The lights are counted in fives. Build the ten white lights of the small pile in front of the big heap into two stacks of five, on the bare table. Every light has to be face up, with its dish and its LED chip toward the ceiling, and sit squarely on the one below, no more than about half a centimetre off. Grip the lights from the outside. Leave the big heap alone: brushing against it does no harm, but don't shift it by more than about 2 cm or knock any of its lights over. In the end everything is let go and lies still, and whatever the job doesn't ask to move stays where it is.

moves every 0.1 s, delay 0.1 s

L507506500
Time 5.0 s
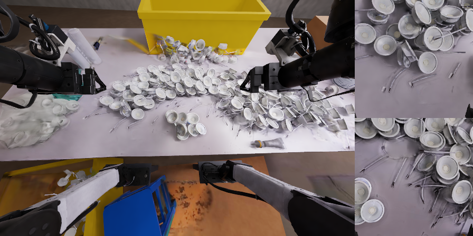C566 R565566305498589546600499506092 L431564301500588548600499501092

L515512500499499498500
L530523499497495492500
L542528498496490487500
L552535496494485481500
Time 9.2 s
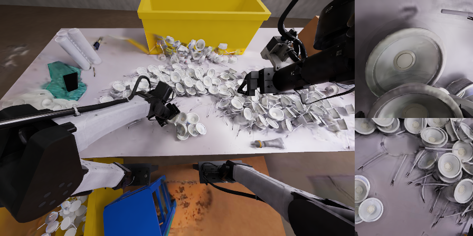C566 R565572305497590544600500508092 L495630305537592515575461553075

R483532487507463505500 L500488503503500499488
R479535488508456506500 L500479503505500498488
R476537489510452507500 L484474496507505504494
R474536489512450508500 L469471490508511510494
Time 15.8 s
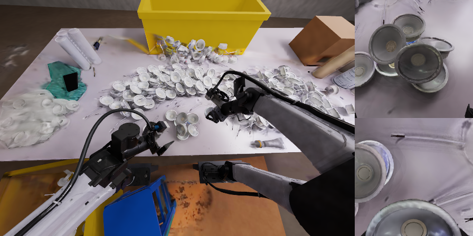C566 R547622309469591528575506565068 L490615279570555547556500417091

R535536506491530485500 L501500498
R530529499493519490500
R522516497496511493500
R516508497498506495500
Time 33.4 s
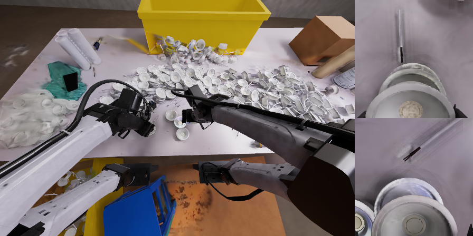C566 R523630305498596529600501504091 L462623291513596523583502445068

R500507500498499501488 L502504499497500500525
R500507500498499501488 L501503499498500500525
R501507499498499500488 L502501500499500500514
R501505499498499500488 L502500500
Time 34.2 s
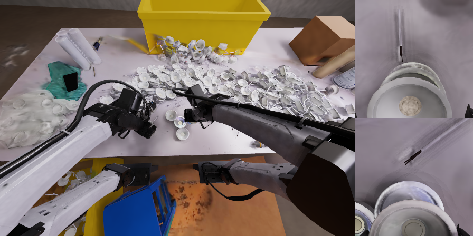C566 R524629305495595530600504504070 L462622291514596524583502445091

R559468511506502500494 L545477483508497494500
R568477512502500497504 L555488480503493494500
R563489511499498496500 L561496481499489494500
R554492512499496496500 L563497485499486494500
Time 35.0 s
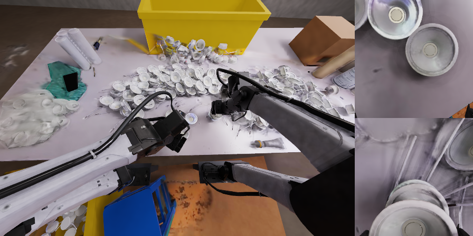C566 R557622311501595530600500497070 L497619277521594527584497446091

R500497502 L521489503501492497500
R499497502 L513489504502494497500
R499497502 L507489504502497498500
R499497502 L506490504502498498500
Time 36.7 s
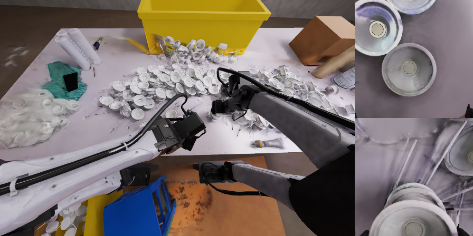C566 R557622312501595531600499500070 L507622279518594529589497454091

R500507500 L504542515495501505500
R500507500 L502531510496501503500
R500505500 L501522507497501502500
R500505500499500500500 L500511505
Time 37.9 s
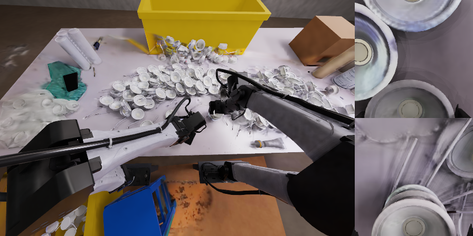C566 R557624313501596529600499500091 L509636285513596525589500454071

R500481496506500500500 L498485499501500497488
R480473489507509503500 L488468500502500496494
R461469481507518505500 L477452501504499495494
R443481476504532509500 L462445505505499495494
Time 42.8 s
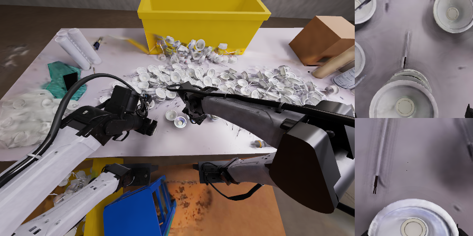C566 R526627308512596526576508436068 L466611292516591538592500462091

R556452508501496498500 L546493526497457491500
R560460510501494497500 L548496530498452490500
R554481507500493497500 L544499529499453491500
R546498505500491497500 L541503527500455492500
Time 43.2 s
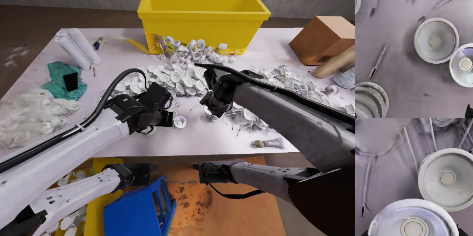C566 R546613311515595526575506434068 L482613298507593536600494497091

R528509501498492497500 L532503522499465495500
R516516495496493497500 L526503516498475497500
R506514492496495498500 L516498510500485498500
R503511492496497498500 L511493506502493498500
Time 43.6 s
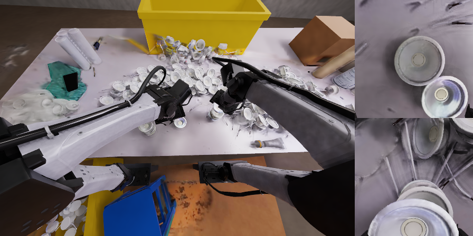C566 R556614314516595527578505438068 L491618304498595532595492530091

R501508492497498499500 L507491503503497499500
R501507493 L506490503503499500500
R501507493 L506491503
R501507493 L506491503
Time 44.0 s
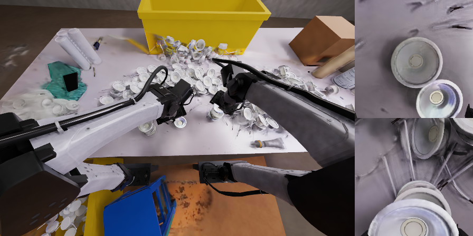C566 R556614313516595526579503439068 L492618304498595532593491535091

R501505495 L505493503
R500502497 L502497501
hold
hold
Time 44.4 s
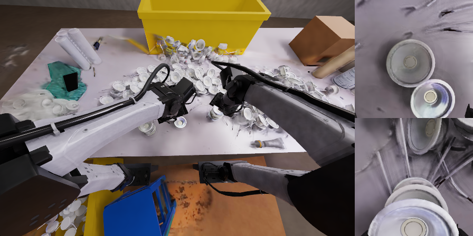C566 R556616312516596524580502440068 L493616305498594534593490534091

hold
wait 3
R501500501 L499506504499500501500
R502501503500501500500 L498513508498500501500
R502502502 L497528515496500503500
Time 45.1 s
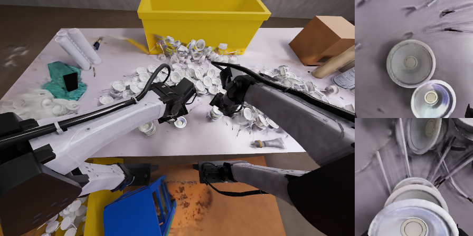C566 R556616312516596524580502440068 L493617305497594533593491534091

R502504501 L497539521496500503500
R501505501498501500500 L495543520495500503500
R502506500 L493542517494500503500
R502507500497501500500 L493530511495501502500
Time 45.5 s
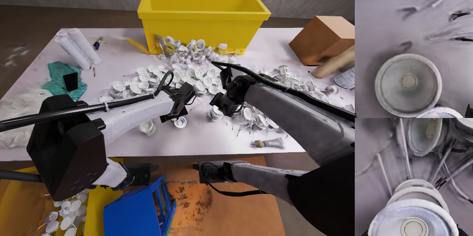C566 R557617312516595525579502439068 L494629310492595529594497535091

R501507500497501500500 L495522508496501501500
R501506499497501500500 L498510507
R501505500 L499504506
R500504500 L499501505500500498494
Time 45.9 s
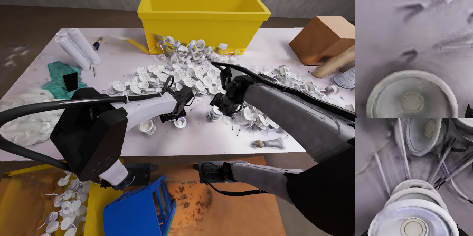C566 R557617312516596524579502439068 L492636312489596525594502535091

R500504500 L498501505500500497494
R501504500498501500525 L498501505500500498488
R500503500498500500525 L498502504500500498488
R500501500499500500515 L498502502500500499488
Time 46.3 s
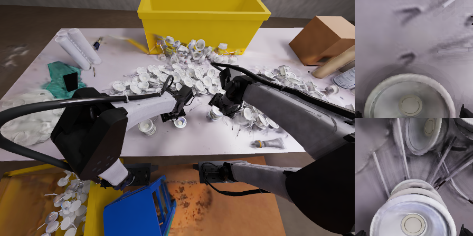C566 R557618312517596522579501439085 L492636313490596526594501535079

L499502501500501499488
R498489500503500500500 L498494499500500499488
R496479499507500501500 L498486498502500498488
R478472493508494501500 L494467495503504497494
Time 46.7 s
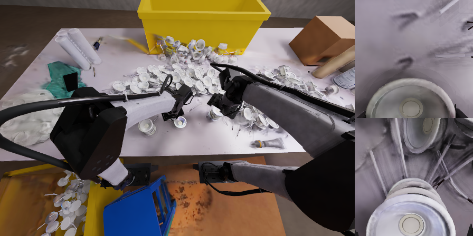C566 R557619311517596521579500439091 L493636313491596526594499534069

R460468486509489501500 L490449492505508497494
R439481480507481502500 L480436484506517498494
R432494478507477502500 L472436476505525500504
R430505473505475501500 L462446466503531502500
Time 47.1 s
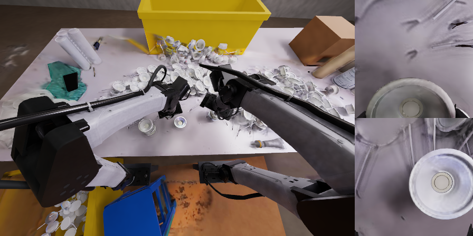C566 R542612307510595530588505453091 L489621311497595531597495525068

R431511471505474501500 L458455461502535504500
R435510473505476501500 L454469456501536505500
R439509474505477501500 L453479453501538505500
R454507480503485500500 L460499460500533504500
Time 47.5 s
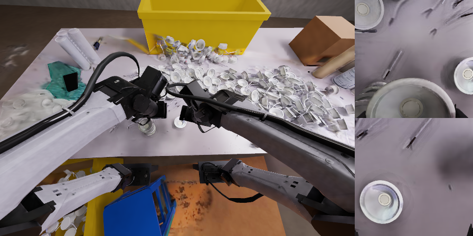C566 R517615297497594535598510484091 L474605300504594534600497496068

R467509485500492498500 L469513468499528504500
R484506493 L482522479497520503500
R492500500 L490522488497513502500
R496494504504502501500 L497513494499508501500
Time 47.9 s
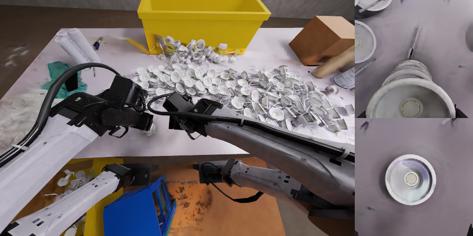C566 R508618292494595532600508495091 L463607292508595531596500474068

R496493504504501501500 L499507495499505500500
R496493504504501501500 L500504495
R495493504504500501500 L500504496
R496494504503500501500 L500504495
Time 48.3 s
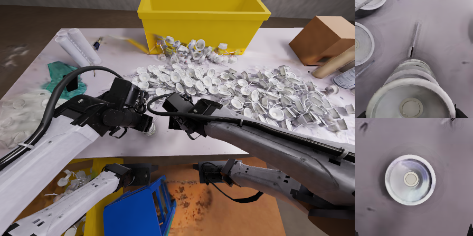C566 R508618292495594533600508494091 L462609291509595530595501469068

R497495503 L500504495
R498496502 L500502496
R498497501
R499498500
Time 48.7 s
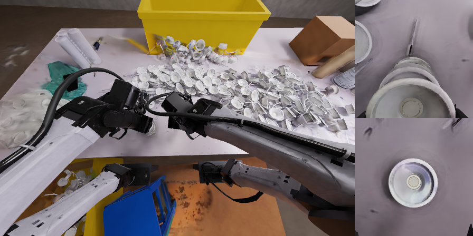C566 R507617293494594535600508494091 L462610290510595529595500468068

hold
hold
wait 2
R500507504499500500500 L499502501500499500500
R499513508498501499500 L498504502499498501500
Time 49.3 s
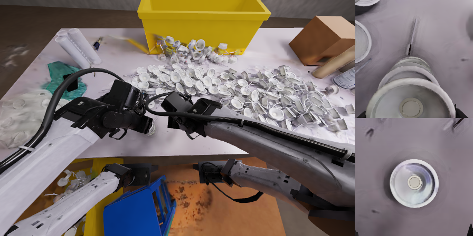C566 R506617293494593535599509495091 L462610290510595530595500468068

R499530513496500496500 L498505501
R500545517493500493500 L498505501497499501500
R503550516491500492500 L498507501496499501500
R506550512491499492500 L499507501496499502500
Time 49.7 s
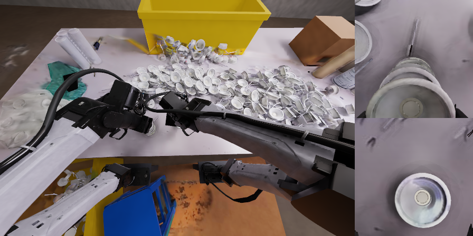C566 R504624298496594535599507493091 L462610291510595529595500469068

R505537508493498494500 L500506500497500501500
R505528503494497496500 L500505500
R504518500495498497500 L500504500498500501500
R504513498495498498500 L500504500
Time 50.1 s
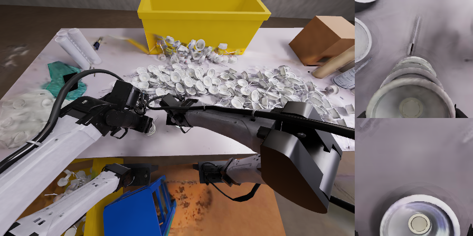C566 R504634302500595531600502492091 L462611291509596528595500469068

R504511497495498498494 L500504500
R504509497496498499494 L500503500
R504509498496499499488 L500503500498500501524
R504509498496499499488 L500503500498500501524
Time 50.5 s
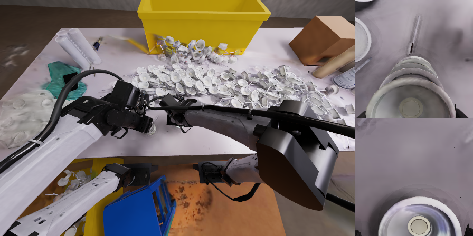C566 R504635302501595530600501493085 L462612291509596527595500469073

R503509497496499499488 L500501500499500501514
R502506497498499499488
R501493498500499501488 L500492500503500499500
R501482499503500503488 L500485499506500498500
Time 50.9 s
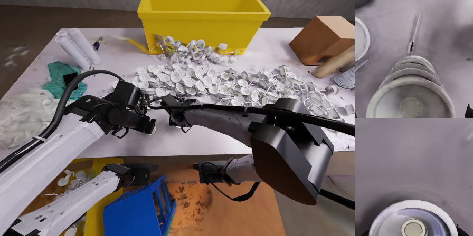C566 R505637302501596528600501494068 L462613291508596526595500469091

R514463502505499505494 L498472492511500496500
R526445505507499506494 L496461485515500495500
R544439510506498504494 L493459477518500494500
R553443511504496501504 L491462473518500494500
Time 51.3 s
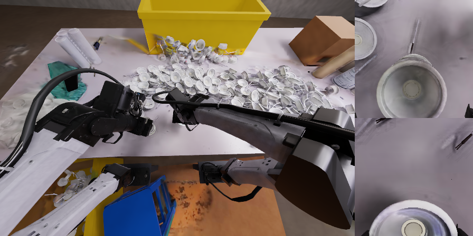C566 R511626302498595530600504493068 L461604287512592537595500469091

R557447514503494499500 L492472476513500496500
R556446515504492499500 L493483480507500498500
R561456516504491499500 L496494489
R565467517503490499500 L498497495
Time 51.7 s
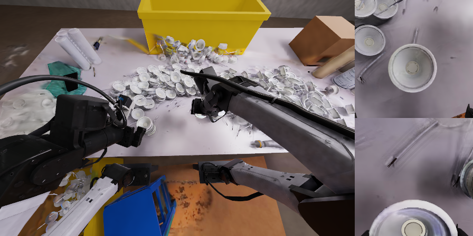C566 R533611307500595530600503491068 L458594280517585551595499469091

R559486513502490498500 L499498498
R549500510501489498500 L499498498
R529508505500489498500 L499498498
R515515501499491498500 L499498498
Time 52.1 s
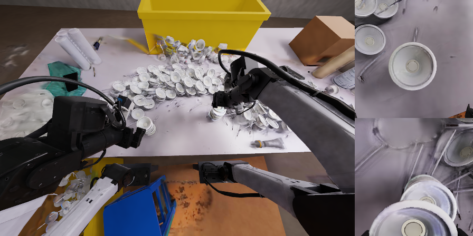C566 R554607312502595532600501493068 L458594279517584551595499469091

R503515497498493499500 L500498499
R500512494497496500500
R499507495
R499505496
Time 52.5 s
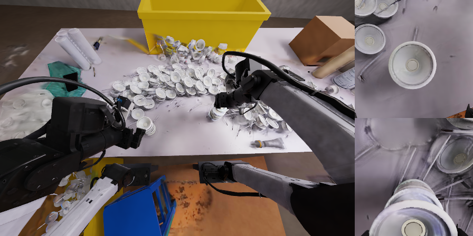C566 R557609313501595532600499500068 L458594279517584551595500469091

R499505496
R499505496
R499505496
R499503498
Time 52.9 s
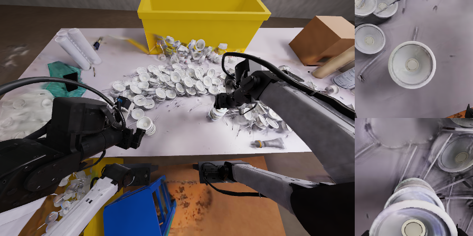C566 R557610312501595531600499500068 L458594279517584551595500469091

hold
hold
hold
R501501501
R501502503
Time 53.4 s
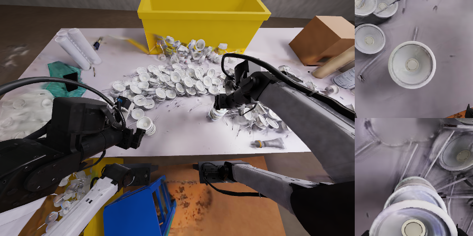C566 R557610312500595530600500500068 L458594279517584551595500469091

R501503502
R501504501499501500500
R501505500498501500500
R500505500
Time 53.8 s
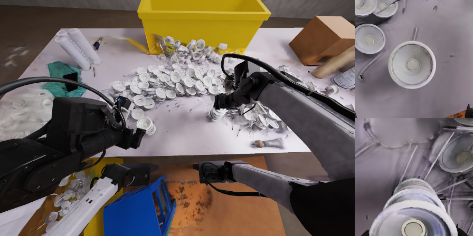C566 R557611313500595530600500500068 L458594279517584551595500469091

R500504500
R500503500499500499500
R500502500
R500502500
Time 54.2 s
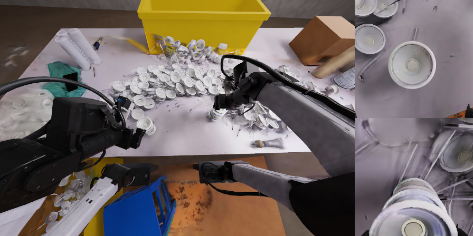C566 R557612313500596529600500500068 L458594279517584551595500469091

hold
hold
R501502500499501500525
R501501500499501500525
R501501500499500500515
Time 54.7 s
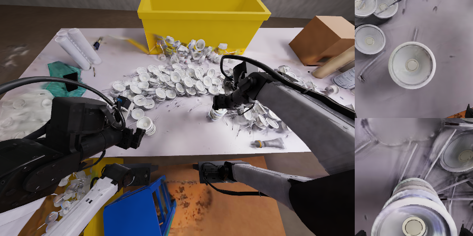C566 R557612313500596529600500500078 L458594279517584551595500469091

hold
R500492499502500500500
R500485498505500500500
R500471492509500500500
R500459486512500500500
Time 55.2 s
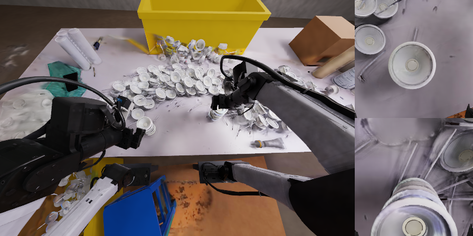C566 R557612312500596530600500500091 L458594279517584551595500469091

R500455478514500500500
R500457473514500500500
R500467476510500500500
R500478480505500500500
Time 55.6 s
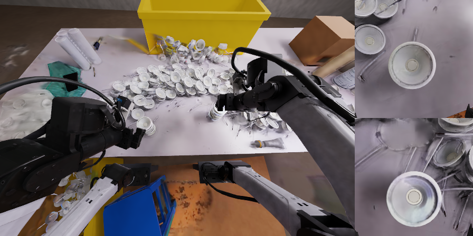C566 R557598306500590544600500500091 L458594279517584551595500469091

R500490488
R500493495
R500493498
R500493498
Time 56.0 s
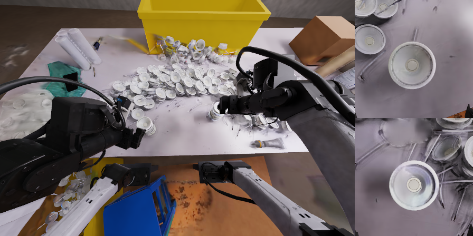C566 R557595303500589545600500500091 L458594279517584551595500469091

R500493498
R500493498
R500493499
R500494500
R500495501
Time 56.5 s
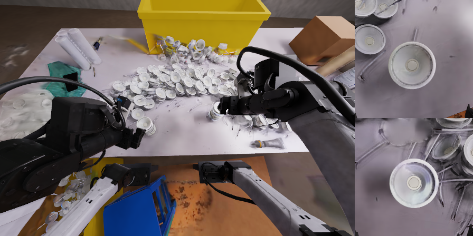C566 R557595302500589545600500500091 L458594279517584551595500469091

R500496502
R500497501
hold
hold
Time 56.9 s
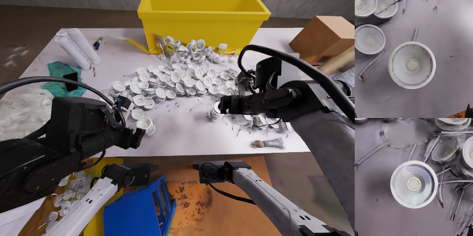C566 R557594302500589546600500500091 L458594279517584551595500469091

hold
hold
hold
hold
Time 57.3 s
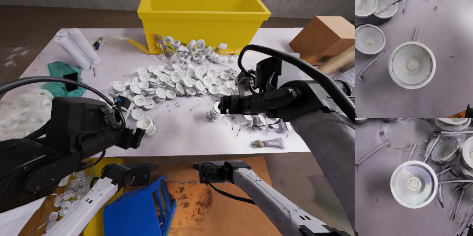C566 R557594302500589546600500500091 L458594279517584551595500469091

hold
hold
hold
hold
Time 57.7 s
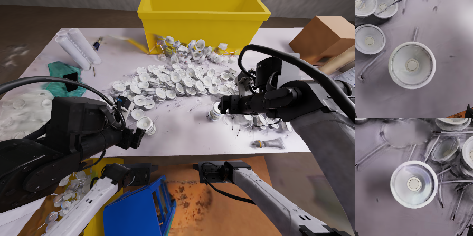C566 R557594302500589546600500500091 L458594279517584551595500469091

hold
hold
hold
hold
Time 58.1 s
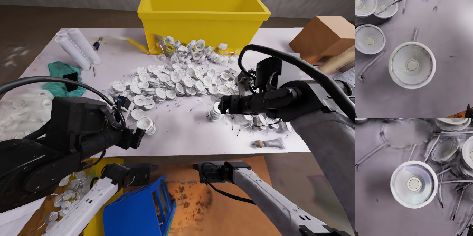C566 R557594302500589546600500500091 L458594279517584551595500469091

done
